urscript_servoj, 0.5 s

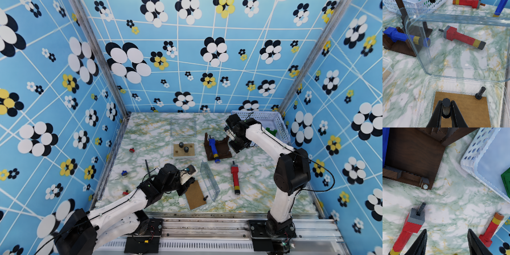R joints 23 108 93 -69 15 -10, 366 -194 131, 19 -20 -96, 51 -82 27, 52. L joints -43 54 22 -3 17 11, 185 67 119, 38 -74 -56, -89 -46 0, 9. Camera -124 65 896, 64 1 -77, 1 -100 0
servoj([0.4055, 1.8896, 1.6163, -1.2032, 0.2550, -0.1706]) # right
rq_move(115) # right
servoj([-0.7557, 0.9436, 0.3759, -0.0495, 0.2923, 0.1989]) # left
rq_move(231) # left

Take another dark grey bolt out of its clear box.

servoj([0.3632, 1.7371, 1.4952, -1.3160, 0.3462, -0.4040]) # right
rq_move(103) # right
servoj([-0.4415, 0.9814, 0.3544, 0.0395, 0.4967, 0.2796]) # left
rq_move(255) # left
